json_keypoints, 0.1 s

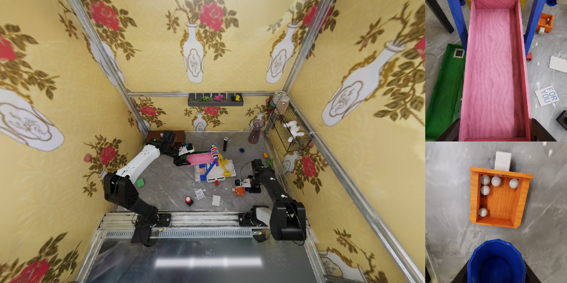R 165 -291 69, 2 9 -100, 100 -6 1, 45. L 304 104 211, 10 -65 -75, -99 -15 0, 69. Camera -134 -53 893, 65 0 -76, 0 -100 -1
{"right": {"points": [163.3, -302.5, 188.0, 132.5, -289.2, 68.2, 197.8, -293.3, 68.8]}, "left": {"points": [292.5, 182.4, 301.5, 259.7, 97.4, 211.5, 348.2, 110.4, 211.4]}}

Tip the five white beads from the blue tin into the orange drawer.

{"right": {"points": [156.4, -319.8, 184.5, 152.9, -281.3, 70.4, 172.8, -283.9, 70.7]}, "left": {"points": [292.7, 182.7, 301.2, 280.1, 100.6, 211.3, 328.1, 107.8, 211.2]}}
